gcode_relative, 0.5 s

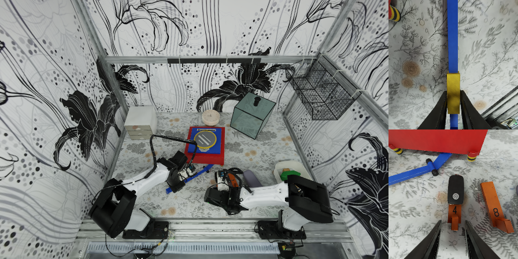R 174 -45 34, 61 5 -79, 10 -100 1, 44. L 189 174 51, 7 -10 -99, -82 -58 0, 20. Camera -137 80 901, 63 1 -77, 0 -100 -1

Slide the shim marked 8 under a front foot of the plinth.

T1 G91 G1 X2.0 Y-61.2 Z12.1 A-0.2 B-0.1 C5.8 S45.1
T2 G91 G1 X0.0 Y0.0 Z0.0 A0.0 B0.0 C0.0 S3.8
